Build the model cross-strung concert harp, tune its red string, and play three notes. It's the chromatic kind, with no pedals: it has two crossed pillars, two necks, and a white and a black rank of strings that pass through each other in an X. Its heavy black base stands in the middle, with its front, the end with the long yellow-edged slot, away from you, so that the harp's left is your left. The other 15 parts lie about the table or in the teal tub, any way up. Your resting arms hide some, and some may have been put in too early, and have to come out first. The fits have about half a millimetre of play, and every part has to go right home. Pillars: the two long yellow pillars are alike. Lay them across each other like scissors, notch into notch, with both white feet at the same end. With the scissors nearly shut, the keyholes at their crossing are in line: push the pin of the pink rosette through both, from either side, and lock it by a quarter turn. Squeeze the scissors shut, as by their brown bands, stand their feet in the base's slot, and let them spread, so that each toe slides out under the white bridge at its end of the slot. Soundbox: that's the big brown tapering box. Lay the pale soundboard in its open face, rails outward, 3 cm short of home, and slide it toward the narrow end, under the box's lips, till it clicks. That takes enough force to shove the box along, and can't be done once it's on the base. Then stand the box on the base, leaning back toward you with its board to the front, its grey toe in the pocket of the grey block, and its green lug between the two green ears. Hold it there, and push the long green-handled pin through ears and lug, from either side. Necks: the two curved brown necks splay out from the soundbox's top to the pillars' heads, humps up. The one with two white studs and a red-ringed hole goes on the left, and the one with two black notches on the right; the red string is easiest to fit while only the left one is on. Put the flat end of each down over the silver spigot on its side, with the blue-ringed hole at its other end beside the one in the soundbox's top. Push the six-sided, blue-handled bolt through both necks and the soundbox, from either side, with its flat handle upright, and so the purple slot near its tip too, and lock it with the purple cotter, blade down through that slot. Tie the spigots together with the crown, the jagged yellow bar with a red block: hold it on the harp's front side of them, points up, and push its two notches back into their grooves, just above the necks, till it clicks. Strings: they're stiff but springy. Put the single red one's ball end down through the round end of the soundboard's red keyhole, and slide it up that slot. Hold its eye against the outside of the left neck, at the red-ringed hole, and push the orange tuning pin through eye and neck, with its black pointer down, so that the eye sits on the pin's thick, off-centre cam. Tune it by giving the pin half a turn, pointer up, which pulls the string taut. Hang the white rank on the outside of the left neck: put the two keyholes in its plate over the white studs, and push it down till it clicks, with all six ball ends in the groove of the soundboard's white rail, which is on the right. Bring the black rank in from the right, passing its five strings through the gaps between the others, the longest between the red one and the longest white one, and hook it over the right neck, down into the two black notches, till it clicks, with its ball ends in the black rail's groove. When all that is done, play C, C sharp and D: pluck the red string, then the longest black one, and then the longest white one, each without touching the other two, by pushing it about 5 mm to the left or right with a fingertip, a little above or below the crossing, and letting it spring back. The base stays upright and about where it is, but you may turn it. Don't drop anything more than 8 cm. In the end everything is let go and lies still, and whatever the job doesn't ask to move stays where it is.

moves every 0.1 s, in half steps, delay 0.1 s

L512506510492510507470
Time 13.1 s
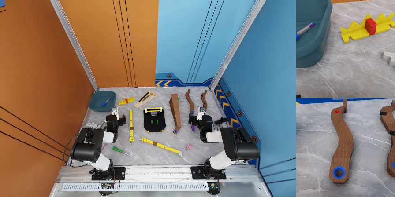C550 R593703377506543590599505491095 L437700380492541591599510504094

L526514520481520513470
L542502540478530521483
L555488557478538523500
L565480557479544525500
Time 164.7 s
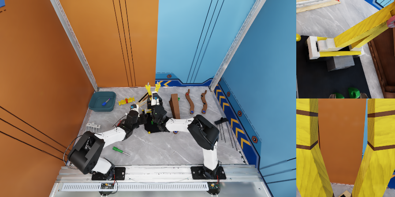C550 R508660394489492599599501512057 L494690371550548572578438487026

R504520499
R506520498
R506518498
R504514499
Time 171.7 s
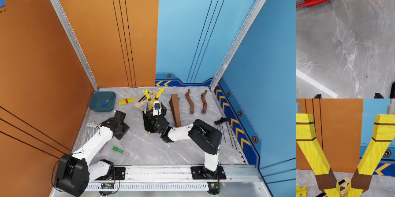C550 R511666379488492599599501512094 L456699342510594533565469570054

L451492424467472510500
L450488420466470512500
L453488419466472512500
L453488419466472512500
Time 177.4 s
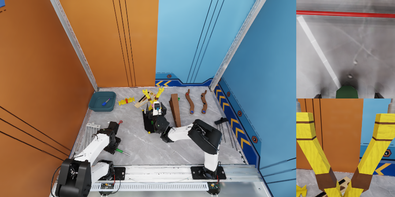C550 R511667379488492599599501512094 L440715318495600504539498592054

hold
hold
L500500500498500501460
L500500500498500501460
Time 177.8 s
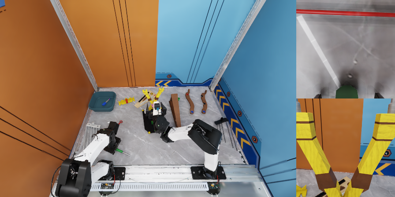C550 R511667379488492599599501512094 L440715318495600504539498592046

L500500500498500501463
L500498500500500500481
L500498500500500500482
L500498500500500500482
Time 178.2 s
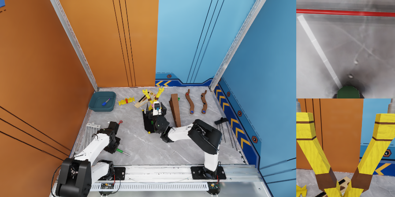C550 R511667379488492599599501512094 L440715318495600503539499592019

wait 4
R517496506496496495500 L499478492496502501490
R536494512493492488500 L498456484492502501490
R562486512490492484500 L502442495496508501490
R584474508489492487500 L507442508502514499490
R584468501490492489500 L509452512502518499490
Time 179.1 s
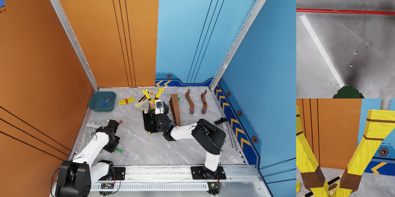C550 R517666382488496599599496512094 L440709318495600502540500592019

R580480492488490490500 L514466514500524500490
R580500486483488489500 L519476518500530500490
R583512483481488488500 L524484519500534500490
R583516476481490490500 L525486521500536500490
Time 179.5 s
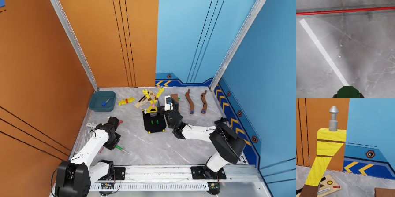C550 R531660382487500599599493513094 L441705321495600503549499587019

R580520469480490492500 L528484524502538499490
R578526463478490493500 L529484528502538499490
R576534457479490495500 L529486528501538497490
R574540452477490496500 L529486528501538497490
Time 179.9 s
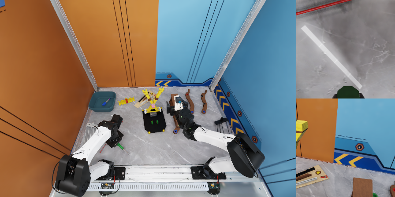C550 R546660379486507599599491514094 L445703324496600503564500577019

R573548448477490496500 L531486527503538497490
R567556444476490498500 L534486528504538499490
R562562441475492501500 L536488527504538499490
R558568436473492501500 L536488529504538499490
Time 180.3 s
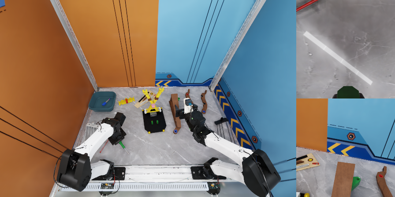C550 R559663373486515598598491516094 L449702327497600503577501564019

R534556454479492501500 L526490525506528498490
R533560450479492501500 L528490524505528496490
R534568447478492504500 L533490526505530496490
R545576437476496504500 L538490529505534496490
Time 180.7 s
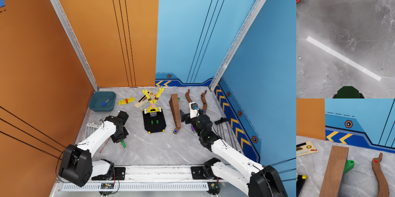C550 R567668366485522596598492517094 L452701329497600502585501552019

R546576432477496506500 L546490532505540496490
R539578432477496508500 L550488533508544497490
R525570446479496508500 L543490529508536497490
R518566455481496507500 L547490530507540495490
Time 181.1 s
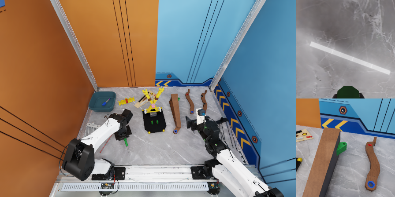C550 R576675358486528595599496516094 L458701332498600502593501536019

R514558463485498505500 L550490531507544495490
R512550470489498504500 L561490533507550495490
R503536480491498505500 L567492531507554495490
R495526487493496505500 L568494528507554495490
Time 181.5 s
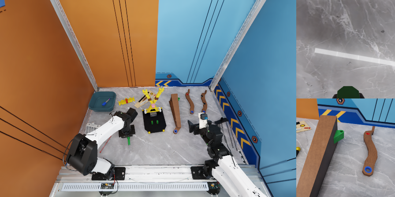C550 R579679353486531594599498515094 L465700335499600502599501515019

R495524491493496505500 L570494528507554495490
R497524491494498502500 L571494525507554495490
R497522492494498502500 L573494525507554495490
R499520492 L574496522507556495490
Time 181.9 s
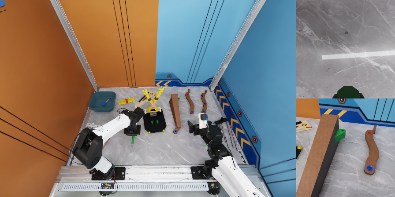C550 R579681352485532593599499516094 L474700338499600503599501489019

R499512496 L575498519506556494490
R499504498 L576500517506556494490
L578500514506554494490
L579500512506554494490
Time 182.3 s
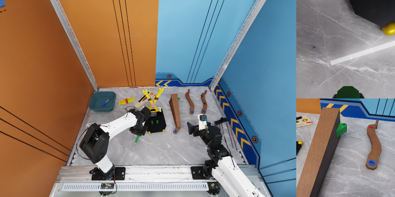C550 R578683352484535592599500517094 L484701340500600502593500462019

L580502509506556494490
L580502505506556494490
L582504502506556494490
L583504500505554492490
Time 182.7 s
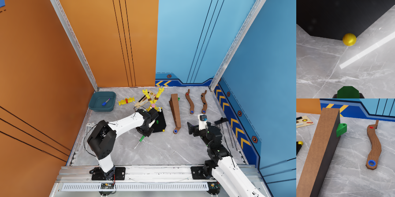C550 R578683352484535592599500517094 L494702339501600502579500439019

L584506497505554492490
L580506497507550491490
L578506497507546491490
L566516501507534489490
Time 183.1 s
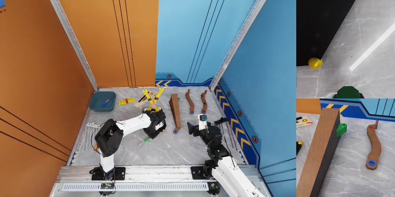C550 R578683352484535593599500517094 L505705338502600502561500421019

L558524507509524488490
L543522508507514489490
L532524505505510492490
L520526501502506495490
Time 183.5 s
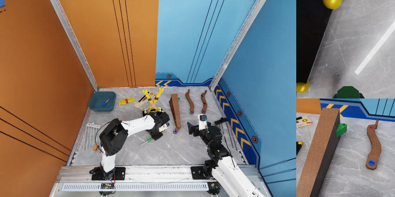C550 R578683352484535593599500517094 L511707338505600503552500415019

L513530500
L509528497
L512526498
L515524499
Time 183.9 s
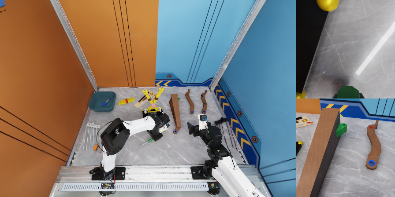C550 R578683352484535593599500517094 L511711338505600503551500414019

L515524501
L512526498501502497490
L512520498
L512514498
